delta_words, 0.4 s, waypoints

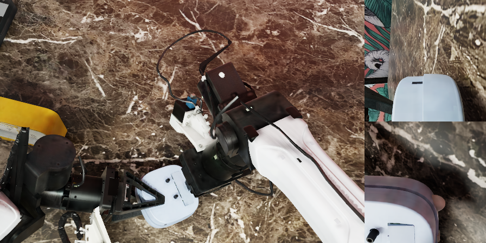R 16 703 120, -43 88 -19, 80 47 37, 1. L -48 710 89, 94 33 -9, -34 93 -14, 38. Camera 754, 0 95 31, 100 0 0

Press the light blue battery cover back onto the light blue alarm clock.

R left 1 down 10 near 6 ccw 1 tipright 1 open 13 L left 2 down 6 near 1 tipnear 1 ccw 1 tipleft 1 close 16
